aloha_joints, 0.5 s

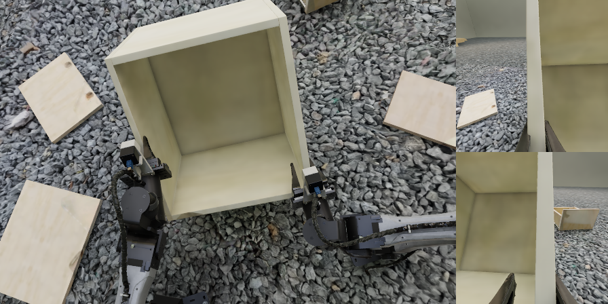R joints 74 55 39 0 77 15, 220 -136 301, 100 -6 -6, -6 -100 0, 39. L joints -26 64 59 1 -21 -1, 370 194 390, 99 -9 -7, -10 -100 -1, 14. Camera -7 -4 1191, 34 2 -94, -30 -95 -13
[-0.459, 1.116, 1.024, 0.019, -0.360, -0.019, 0.15, 1.292, 0.958, 0.679, 0.004, 1.344, 0.264, 0.42]

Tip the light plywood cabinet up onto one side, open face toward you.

[-0.459, 1.116, 1.024, 0.020, -0.359, -0.019, 0.00, 1.074, 1.015, 0.875, -0.007, 1.171, 0.115, 0.42]
